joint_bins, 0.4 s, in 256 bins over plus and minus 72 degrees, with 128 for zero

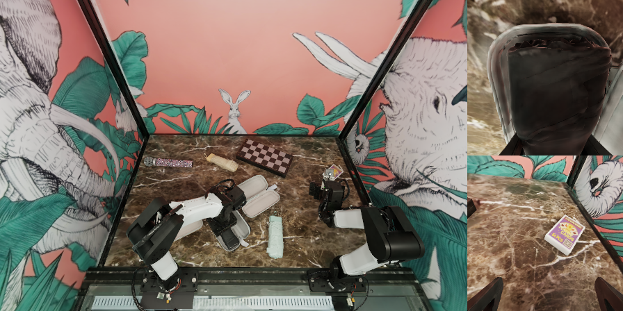R joints 3 88 22 40 22 -3, 373 -352 73, 83 -35 -43, -28 -93 22, 93. L joints -45 94 54 -49 -1 -79, 186 115 24, 0 -1 -100, 56 -83 0, 48. Camera -129 87 894, 63 -2 -78, 0 -100 2

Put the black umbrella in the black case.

128 128 128 128 128 128 255 128 127 129 127 128 129 174
